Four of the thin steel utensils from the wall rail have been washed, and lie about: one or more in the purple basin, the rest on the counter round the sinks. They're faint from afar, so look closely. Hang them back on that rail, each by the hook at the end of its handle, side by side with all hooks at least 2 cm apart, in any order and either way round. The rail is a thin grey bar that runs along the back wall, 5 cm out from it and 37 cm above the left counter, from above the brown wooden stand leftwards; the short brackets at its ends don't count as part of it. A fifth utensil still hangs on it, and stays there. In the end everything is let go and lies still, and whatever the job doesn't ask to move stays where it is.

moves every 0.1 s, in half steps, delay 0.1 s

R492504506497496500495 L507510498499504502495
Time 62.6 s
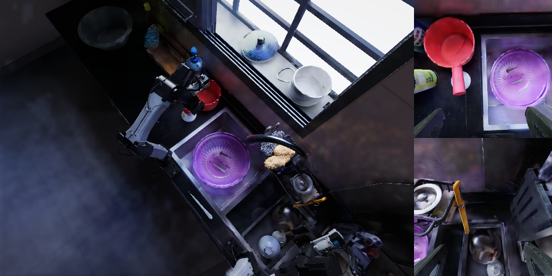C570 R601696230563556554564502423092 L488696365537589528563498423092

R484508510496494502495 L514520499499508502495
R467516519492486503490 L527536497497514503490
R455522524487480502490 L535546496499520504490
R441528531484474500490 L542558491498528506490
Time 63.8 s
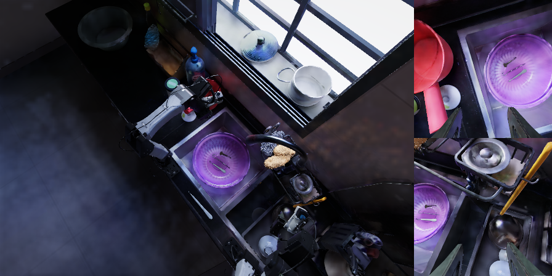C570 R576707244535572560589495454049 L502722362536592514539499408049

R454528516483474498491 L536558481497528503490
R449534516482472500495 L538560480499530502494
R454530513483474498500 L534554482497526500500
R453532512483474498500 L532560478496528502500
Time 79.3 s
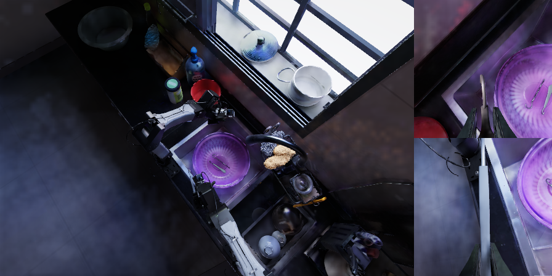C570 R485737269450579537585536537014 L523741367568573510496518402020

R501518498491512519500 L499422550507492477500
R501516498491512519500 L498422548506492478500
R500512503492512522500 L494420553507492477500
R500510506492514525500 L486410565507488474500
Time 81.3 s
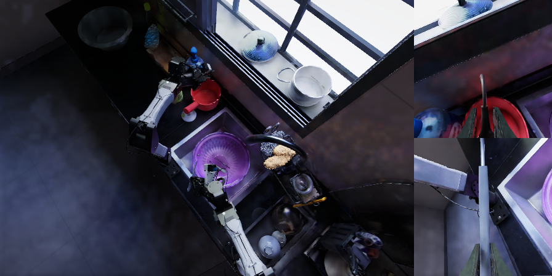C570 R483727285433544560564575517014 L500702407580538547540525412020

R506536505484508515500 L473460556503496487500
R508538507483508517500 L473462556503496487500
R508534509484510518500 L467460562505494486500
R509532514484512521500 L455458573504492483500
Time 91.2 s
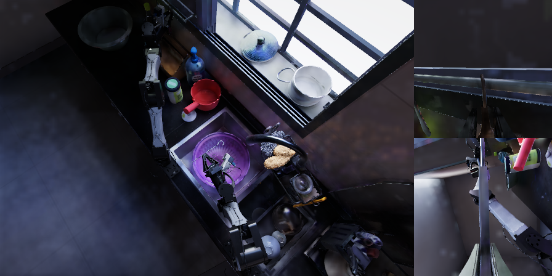C570 R496717308450485585477597504014 L452686491548481586588508452020

hold
L500500500498500499514
L500498500498500499510
hold
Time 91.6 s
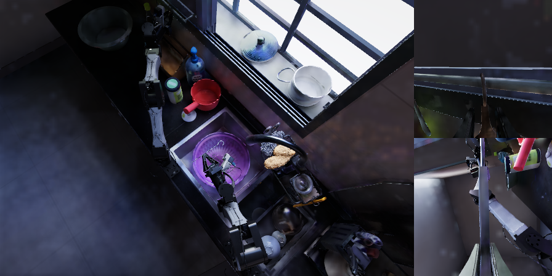C570 R496717308450485585477597504014 L452687491548482586588508452031

L500496500
L495498493
L492500488
L484494473
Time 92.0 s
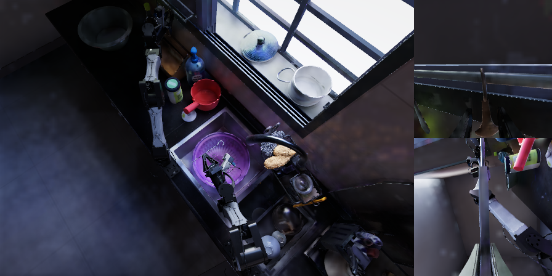C570 R496717308450485585477597504014 L452692492548484586588507452030

L476466455
L476440424504504498500
L471418403503508500500
L474408411506508500500
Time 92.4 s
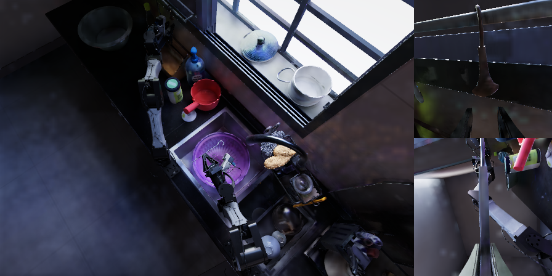C570 R496717308450485585477597504014 L450700485548490587588502452030

L497414412498514499500
L521440409487520497500
L530456414484522497500
L535454414484524494500
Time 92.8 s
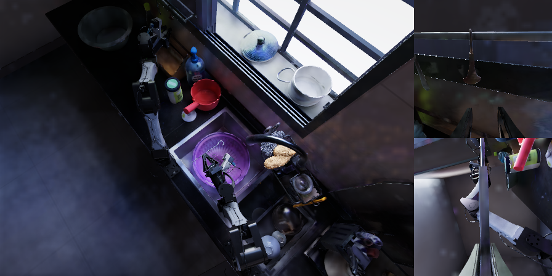C570 R496717308450485585477597504014 L450697474552498585585497448030

L542456409481524494500
L540454418484522494500
L544450416487522494512
L549456413485524493512
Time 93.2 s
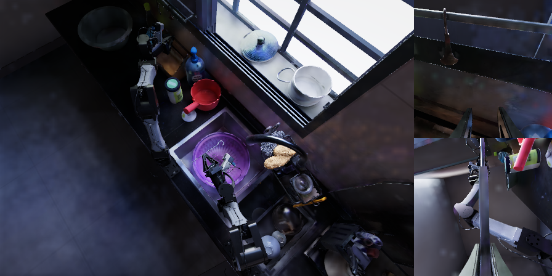C570 R496717308450485585477597504014 L454699463559510580581486443036

L549460416485524493506
L555460413485524493500
L555462407484524491500
L553462408484524491500
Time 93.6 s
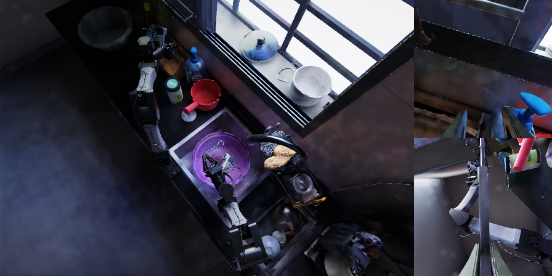C570 R496717308450485585477597504014 L461701452566520573575473439041

L552462407485524490500
L550464406485524490500
L551468401482524490500
L551468401482522490500
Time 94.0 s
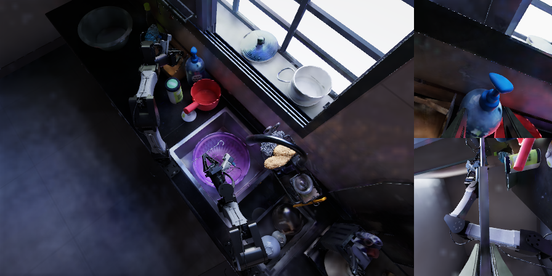C570 R496717308450485585477597504014 L467703439573528562568461438041

L550466403485522490500
L548468402485522490500
L536466425492518491500
L534468424492518491500
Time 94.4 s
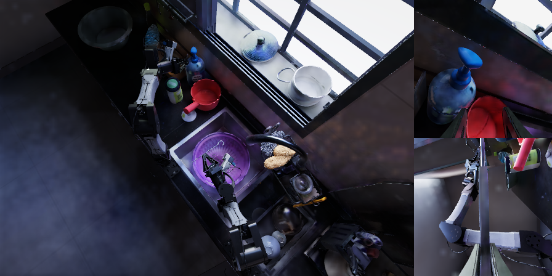C570 R496717308450485585477597504014 L474704426578533552562451439041

L535474417489518491500
L542476404485520490500
L533468425492518491500
L532468424492516491500
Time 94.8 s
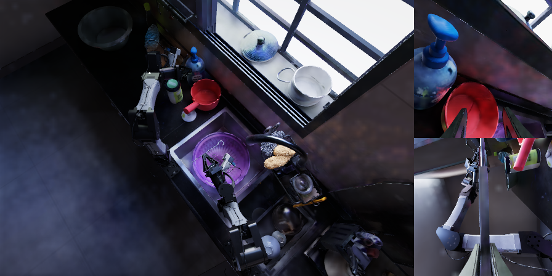C570 R496717308450485585477597504014 L479706414582537543557442442041

L533476417489518491500
L539480404485520490500
L530472428495516490500
L529474427495516490500
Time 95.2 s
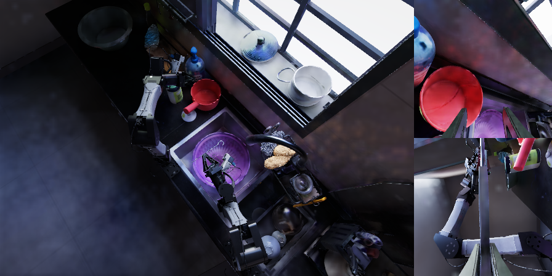C570 R496717308450485585477597504014 L483708403585540534552435445041

L530480417488518489500
L533484404484520488500
L526476427492516491500
L525476426492516491500
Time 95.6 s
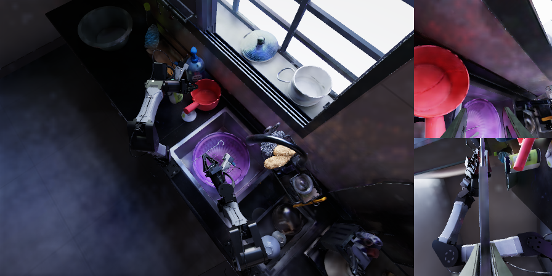C570 R496717308450485585477597504014 L487710391587542524548428450041

L527480417488518489500
L530484404484520488500
L523476428492516488500
L521476428491516486500
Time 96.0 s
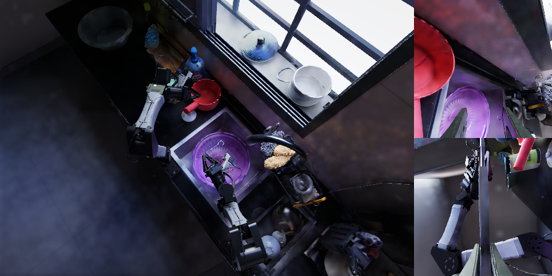C570 R496717308450485585477597504014 L490712380589544513544423455041

L521480418485518487500
L525484405481520486500
L519478429491516486500
L518476428488516487500
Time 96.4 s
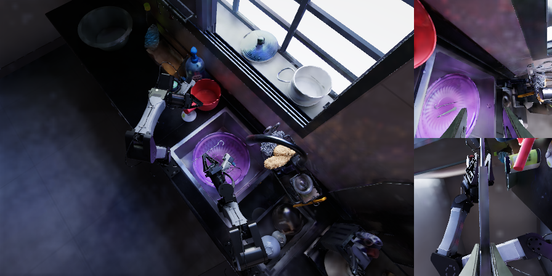C570 R496717308450485585477597504014 L493714368590543501540417461041

L517480419482518487500
L519484405478520486500
L512478434488514487500
L511476433486514485500
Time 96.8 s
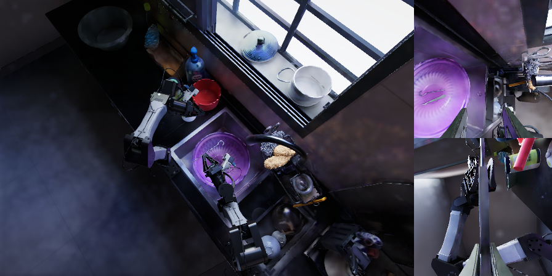C570 R496717308450485585477597504014 L495716356590542489537413468041

L512478423481516486500
L512480410476518487500
L509478407475518486500
L508478406472520486500
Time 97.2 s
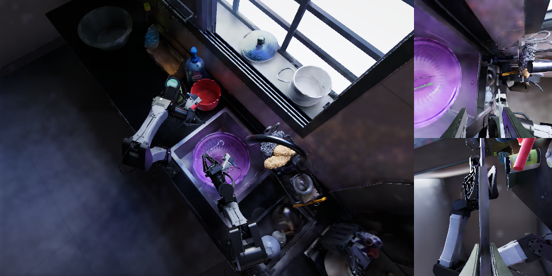C570 R496717308450485585477597504014 L496717343589539476534409476041

L506478417475516486500
L504478429478516486500
L501476438479514487500
L502476446482512487500
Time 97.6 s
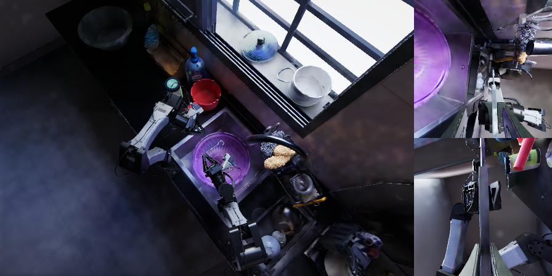C570 R496717308450485585477597504014 L496718331586535463532406487041

L503474460491508486500
L502474464491506486500
L499476467489506488500
L499476470488506489500
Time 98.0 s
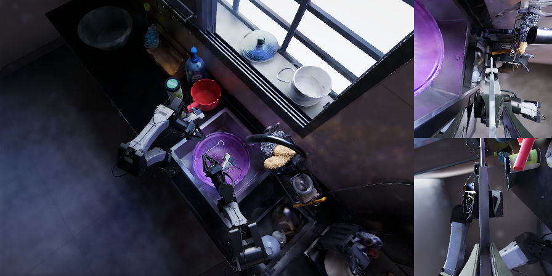C570 R496717308450485585477597504014 L496718326585532458530405488041

L500476473489506488500
L501476477492504488500
L501476477492504488500
L501476474492506488500
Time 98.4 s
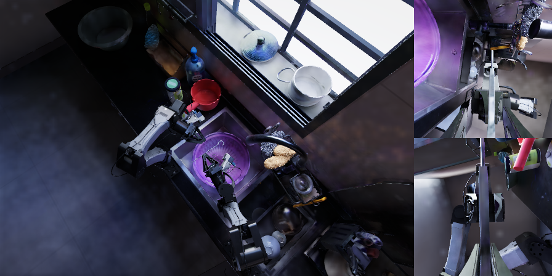C570 R496717308450485585477597504014 L496718323584530455530405492041

L500476476491504489500
L499476483494502489500
L499476489495500490500
L502476491495500490500
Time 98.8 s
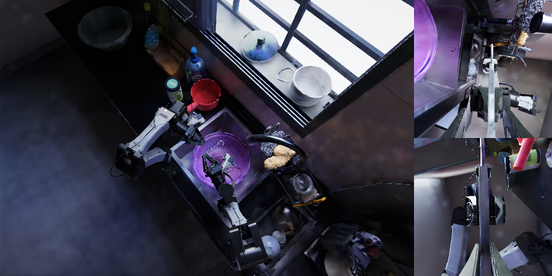C570 R496717308450485585477597504014 L496718321583529453529405493041

L502476491495500490500
L502476491495500490500
L501476493495500490500
L501478493496500489500
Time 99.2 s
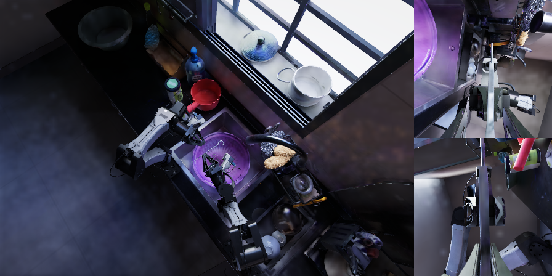C570 R496717308450485585477597504014 L496718321583529452530405493041

L502478494496500489500
L501476493496500489500
L502476494496500489500
L501476496498500490500
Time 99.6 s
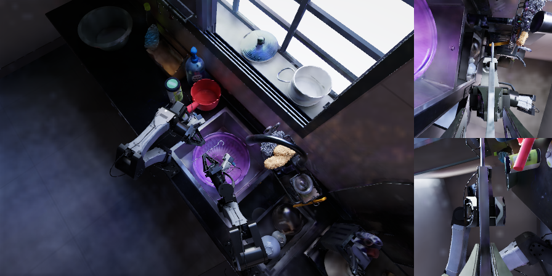C570 R496717308450485585477597504014 L496718321583529452530405494041

L501476496498500490500
L501476496498500490500
L503476497499500489500
L503476497499500489500
L501476496498500490500
L501476496498500490500
L501476496499500489500
L503476497499500489500
L503476497499500489500
L501476496498500490500
L501476496498500490500
L501476496498500490500
L503476497499500489500
L503476497499500489500
L504476495500500494506
L504478493500500500506
L508480491
L509482492502500501500
L512484489
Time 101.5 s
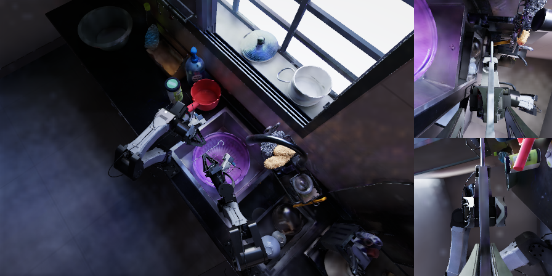C570 R496717308450485585477597504014 L497718320582531452530405491047

L513488488
L514492483492496501500
L514494481489496501500
L516496479485496502500
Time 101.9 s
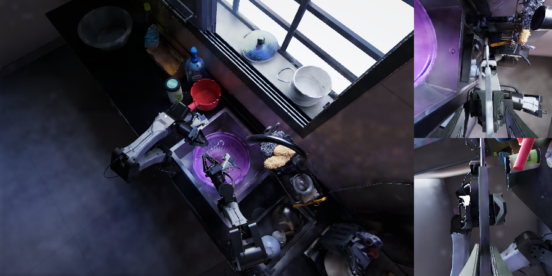C570 R496717308450485585477597504014 L500718319583531453528405486047

L516498479482496503500
L514498481480496501500
L513498482480496501500
L507494485482496503500
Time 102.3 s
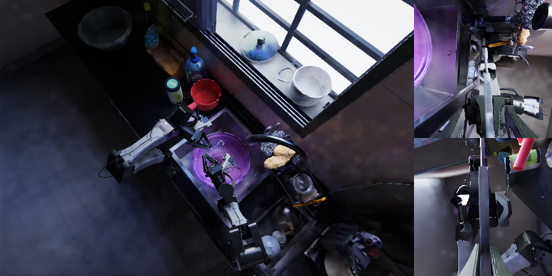C570 R496717308450485585477597504014 L504719316584528452525404488047

L505494486482498503500
L509492487486498498500
L506492487489500498500
L503494487486500498500
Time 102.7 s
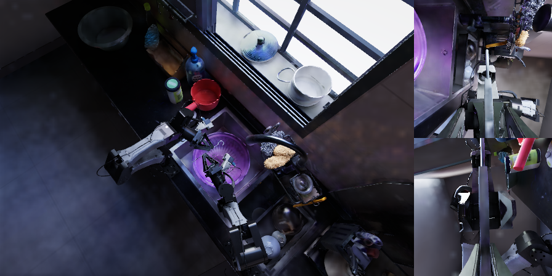C570 R496717308450485585477597504014 L506720315584525452524403493047

L506494490487500497500
L505492488490500496500
L502492489490500499500
L498490493493500499500
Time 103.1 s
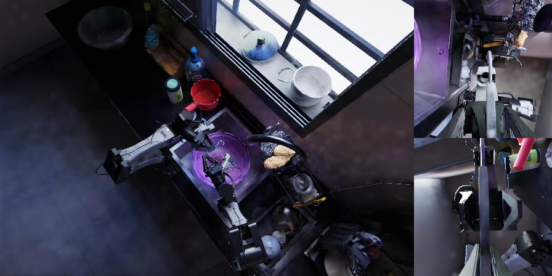C570 R496717308450485585477597504014 L507720314585521451523403497047

L497490495
L497488495
L498486496
L498486496
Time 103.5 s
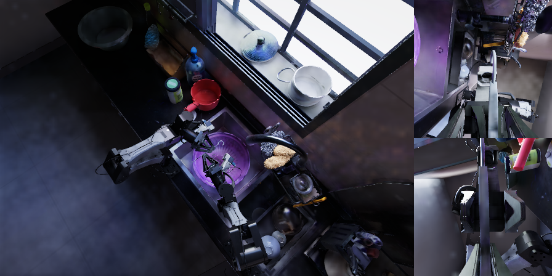C570 R496717308450485585477597504014 L507721314585521451524403499047

L498486496
L498486496
L497486495
L497486495
L498486496
L498488496
L498486496
L497488495
L497488495
L497488495
L498488496
L497488495
L498488496
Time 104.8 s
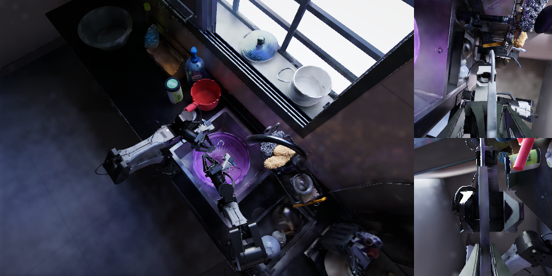C570 R496717308450485585477597504014 L507720314585521451523403499047

L498490496
L498490496
L498490496
L498490496
L497490497
L497490497
L498492499
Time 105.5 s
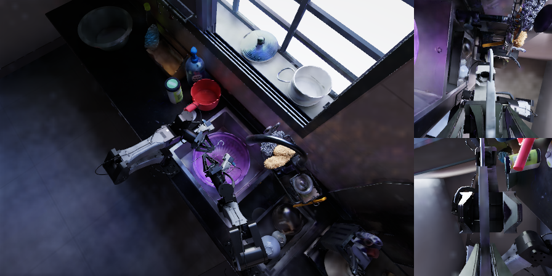C570 R496717308450485585477597504014 L507720314585521451523403499047

L498492499
L498492499498502499495
L498492499498502499495
L498492499498502499490
L498492499500502497490
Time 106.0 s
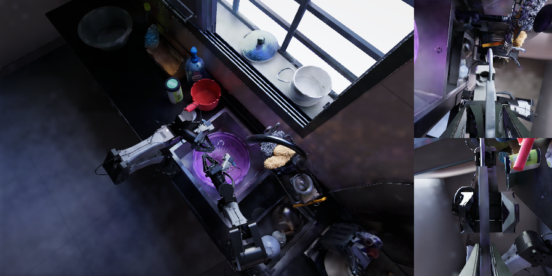C570 R496717308450485585477597504014 L507720314585521451523403499039

L498492499500502497490
L500492497498502499490
L500492497498502499490
L498492499500502497490
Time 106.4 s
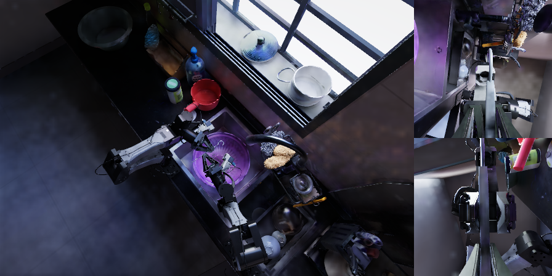C570 R496717308450485585477597504014 L507720314585521451523403499023

L498492499500502497490
L500492497500502497490
L498492496498502499492
R500494500 L498494499498502499494
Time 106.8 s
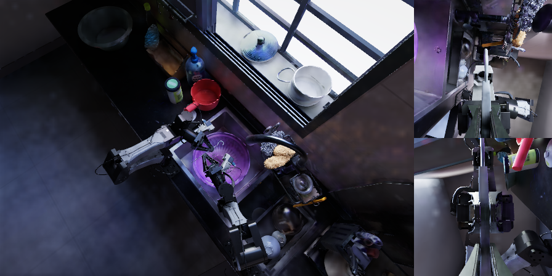C570 R496718309450485585477597503014 L507720314585520451523403499011

R500494500 L498494499498502499495
R500494500 L498494499498502499495
R500494500 L498494496498502499505
R500494500 L498494496
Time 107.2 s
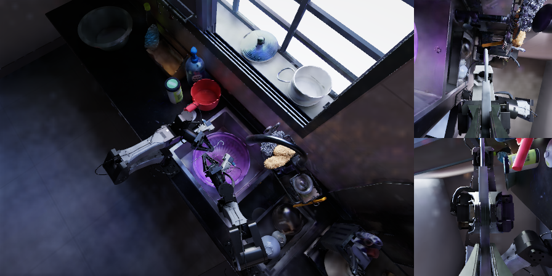C570 R496718309450485585477597503014 L507720314585520451523403499010

R500494500 L498494499
R500496500 L498494499
R500496500 L498494496
R500494500 L498494496
R500496500 L497494497
R500496500 L498494499
R500494500 L498494496
R500494500 L498494496
R500496500 L498494496
R500496500 L498494499
R500496500 L498494499
R500494500 L498494496
R500496500 L498494496
R500496500 L498494496
R500496500 L498494499
R500496500 L498494499
R500496500 L498494496
R500496500 L498494496
R500496500 L498494499
R500496500 L498494499
R500496500 L498494496
R500496500 L498494496
R500496500 L498494496
R500496500 L498494499
R500496500 L498494499
R500496500503500500514 L498494496
R500496500503500500510 L498494496
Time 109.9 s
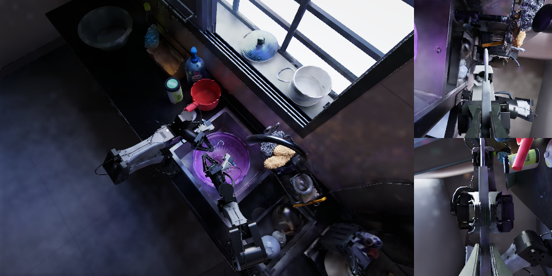C570 R496717308450485585477597504018 L507720314585520451523403499010

L498494496
R500506503 L498494499
R500506503 L498494499
R500506503 L498494499
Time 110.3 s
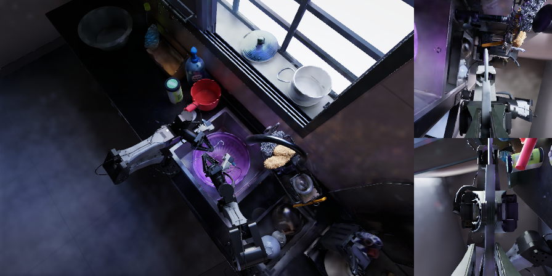C570 R496717308450483585476597505024 L507720314585520451523403499010

R500506503 L498494496
R500506503 L498494496
R505508494 L498494496
R512508484 L498494499
R523518464497500495500 L498494499
R533528447497500492500 L498494499
R528538447497496482500 L492492503500500497500
R518550458497492470500 L484490510500498494500
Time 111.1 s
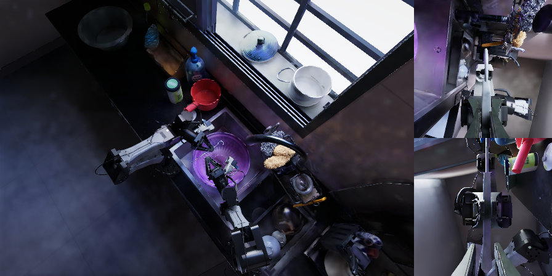C570 R501719303451486586479598505024 L507720314585521451524403500010

R507558471497488460500 L475480531503490487500
R499564480497486455500 L472472547509486481500
R493560486500484455500 L476468561516484479500
R492554488501482456500 L482466566523484480500
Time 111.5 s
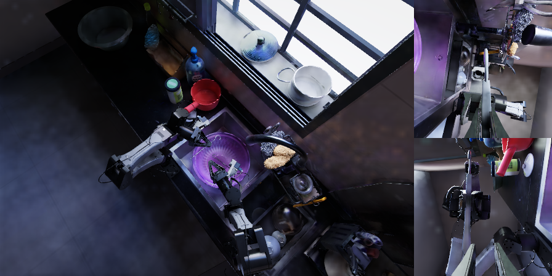C570 R503728302446499584499600500024 L503719322591517462519402501011

R491542492503484466500 L490462555526488480500
R490538496505484467500 L496454560530488481500
R490540502503482469500 L499448571534486482500
R492544503502484470500 L501450569532486485500
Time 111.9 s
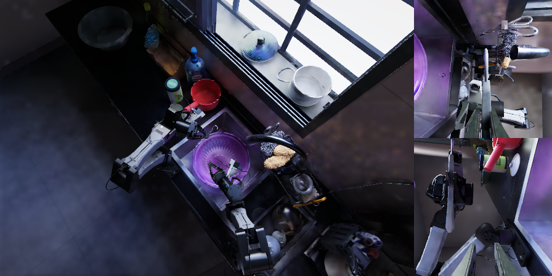C570 R503734301441509580516599501024 L502716333596515474513401492011

R492546503502482470515 L499450574535486488500
R492550503501482469515 L498450578536484489500
R493548505502482470507 L497448580538484490500
R495546503503480469500 L493450581538482490500
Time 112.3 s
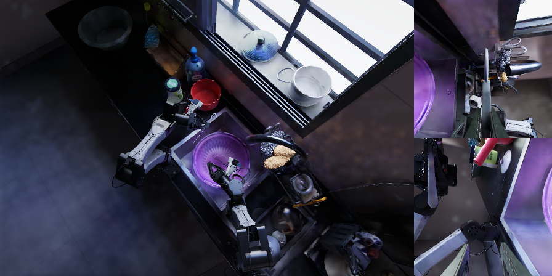C570 R503740302437518576530595502038 L502713346598514485511402481011

R493548502502480470500 L490452587538482493500
R494548500504478471500 L489454591536480495500
R494548500505478473500 L485452593536480495500
R497548500505478473500 L480452594536480495500
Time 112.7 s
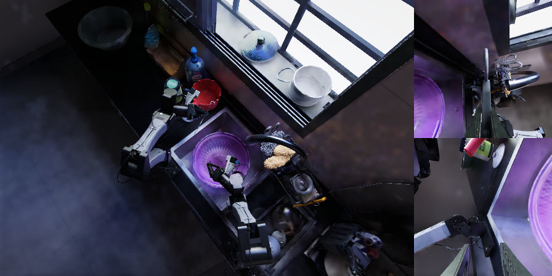C570 R503746303434527570543590505038 L501709359599512497511406468011

R496548499505478473500 L477452594535480496500
R496536499504482480500 L483458568528484498500
R496536499504482480500 L480458565530486499500
R497542500503480479500 L475454574533484499500
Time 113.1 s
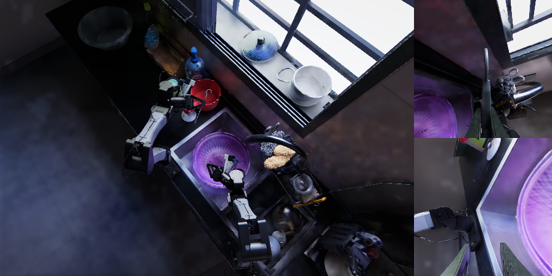C570 R503751304432534565553584511038 L498706370599511506513409459011

R500548500503480476500 L469452590535482499500
R498540499503484481500 L476458570530486499500
R498538499504482483500 L475460568527486500500
R501544498501482480500 L470456574530484499500
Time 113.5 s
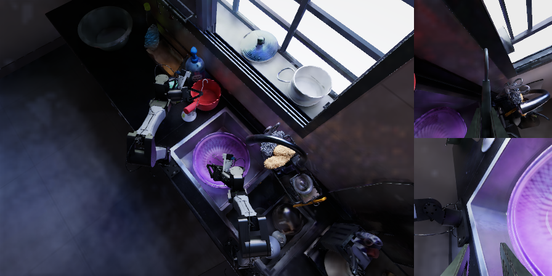C570 R503755304431541560560578516038 L494703381598509515516415450011

R504552498501480477500 L462452586533482502500
R500540497503484481500 L471460567526486501500
R501540498506482481500 L471458567527486502500
R501544498503482479500 L465456573530486502500
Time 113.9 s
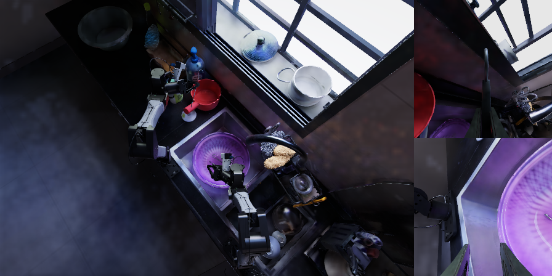C570 R504760304432548555567571521038 L490699392597507523519420443011

R504554498503482476500 L458452588533482502500
R504544498503486481500 L468460567527486502500
R508544499503486479500 L466462566524486503500
R511548499501486477500 L463456573529484504500
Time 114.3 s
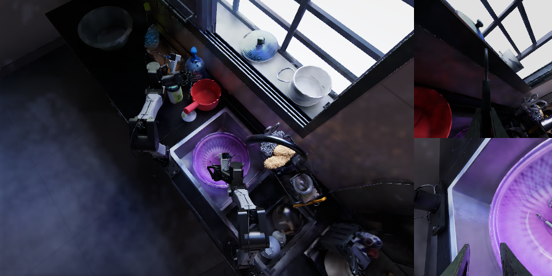C570 R505766304433554550572564527038 L485696402596505529523427436011

R513554503502486473500 L456452587533480505500
R510546501500490479500 L465462568526484504500
R513548501501488477500 L464462569526484504500
R513550501500486476500 L458460575529482504500
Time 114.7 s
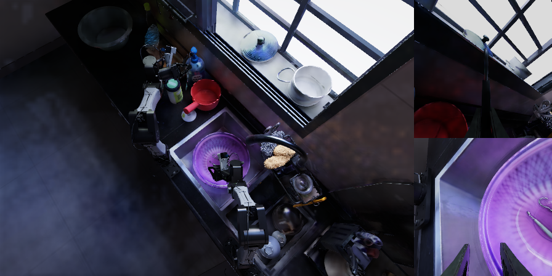C570 R506770304436561547576556532038 L480693413593503535528434430011

R516556500500486473500 L452456588532480506500
R514546499500488479500 L461464569524482505500
R515546498500488479500 L459464568527482505500
R517548499500486476500 L454462574533480505500
